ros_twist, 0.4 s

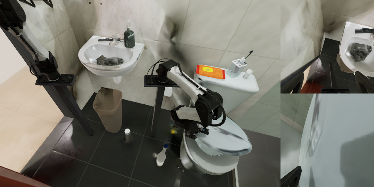R -170 -568 -253, 4 -82 -57, -81 31 -50, 93. L 277 358 309, 45 0 -89, 0 -100 0, 94. Camera -578 -194 600, 63 1 -77, 2 -100 0

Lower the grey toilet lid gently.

right_twist: {linear: {x: -0.121, y: -0.009, z: -0.129}, angular: {x: -0.02, y: -0.46, z: -0.79}}
right_gripper: {position: 0.094}
left_twist: {linear: {x: 0.000, y: 0.000, z: 0.000}, angular: {x: 0.00, y: 0.00, z: 0.00}}
left_gripper: {position: 0.094}
